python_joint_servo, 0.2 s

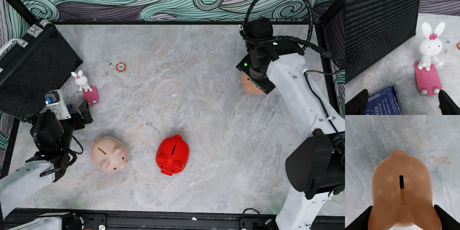R joints 11 125 109 -63 20 56, 471 -273 97, 25 -30 -92, -74 -67 1, 81. L joints 4 89 23 34 -9 -5, 374 349 55, 83 20 -51, 24 -97 0, 98. Camera 137 -17 758, 29 3 -96, 2 -100 -2
right.servo_j([0.189, 2.186, 1.903, -1.092, 0.346, 0.981])
right.gripper.move(0.081)
left.servo_j([0.066, 1.545, 0.403, 0.595, -0.158, -0.083])
left.gripper.move(0.098)

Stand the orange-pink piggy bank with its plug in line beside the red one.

right.servo_j([0.189, 2.184, 1.967, -1.159, 0.346, 0.982])
right.gripper.move(0.041)
